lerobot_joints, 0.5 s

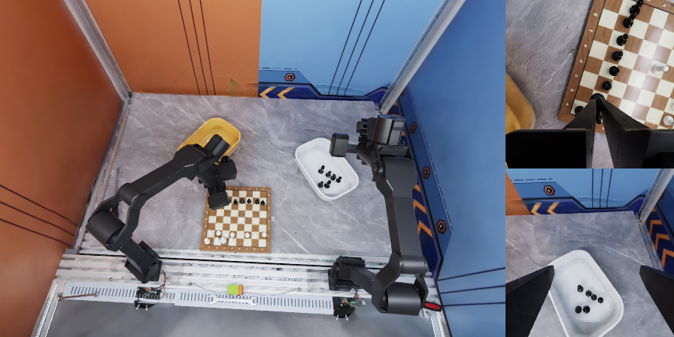R joints -1 71 75 -45 0 1, 355 -316 286, 76 -2 -65, -4 -100 -1, 86. L joints -34 95 70 -53 9 37, 266 94 98, 8 -25 -97, -95 -32 0, 4. Camera -105 -19 940, 47 1 -88, 5 -100 1
{"right_j1.pos": -1.2, "right_j2.pos": 70.6, "right_j3.pos": 74.9, "right_j4.pos": -44.8, "right_j5.pos": 0.3, "right_j6.pos": 0.6, "right_grip.pos": 100, "left_j1.pos": -34.0, "left_j2.pos": 94.7, "left_j3.pos": 70.2, "left_j4.pos": -53.3, "left_j5.pos": 9.3, "left_j6.pos": 36.6, "left_grip.pos": 5}

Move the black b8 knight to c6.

{"right_j1.pos": -1.2, "right_j2.pos": 70.6, "right_j3.pos": 74.9, "right_j4.pos": -44.8, "right_j5.pos": 0.3, "right_j6.pos": 0.6, "right_grip.pos": 100, "left_j1.pos": -46.5, "left_j2.pos": 90.8, "left_j3.pos": 60.6, "left_j4.pos": -45.0, "left_j5.pos": -1.6, "left_j6.pos": -9.2, "left_grip.pos": 0}
